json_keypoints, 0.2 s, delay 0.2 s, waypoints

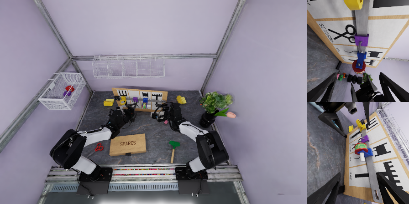R 381 -84 178, 61 73 -32, 59 -14 80, 78. L 390 65 180, 83 -52 -21, 18 -10 98, 92. Camera -120 -66 886, 63 0 -77, -1 -100 -1
{"right": {"points": [308.0, -171.4, 216.6, 352.4, -77.4, 139.2, 409.8, -91.2, 217.1]}, "left": {"points": [291.1, 128.3, 204.7, 400.5, 60.0, 234.5, 379.8, 70.7, 125.1]}}

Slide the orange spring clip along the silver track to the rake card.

{"right": {"points": [297.8, -175.0, 209.9, 339.5, -80.6, 131.5, 409.0, -110.7, 193.0]}, "left": {"points": [300.0, 183.7, 199.4, 396.2, 92.8, 204.2, 370.9, 130.0, 101.3]}}
